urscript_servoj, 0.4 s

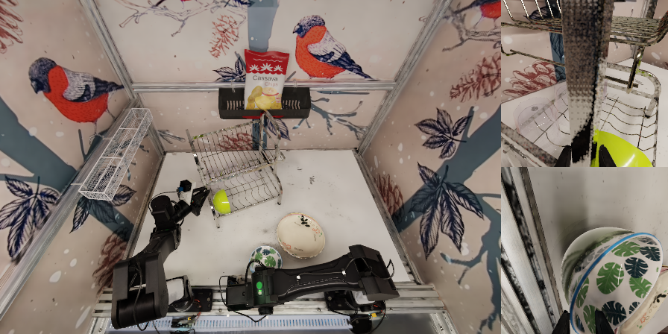R joints 94 106 81 -70 25 10, 50 17 106, 42 -6 -91, 91 -7 42, 18. L joints 12 73 23 42 51 5, 346 244 202, 77 -63 -10, -63 -78 2, 21. Camera -111 62 898, 64 0 -77, -1 -100 -1
servoj([1.6410, 1.8475, 1.4067, -1.2235, 0.4367, 0.1665]) # right
rq_move(205) # right
servoj([0.2025, 1.2719, 0.4030, 0.7308, 0.8903, 0.0918]) # left
rq_move(196) # left

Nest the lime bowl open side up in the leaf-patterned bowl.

servoj([1.4470, 1.6507, 1.3136, -1.0178, 0.2823, -0.0090]) # right
rq_move(171) # right
servoj([0.2028, 1.2753, 0.3982, 0.7615, 0.8925, 0.0909]) # left
rq_move(255) # left
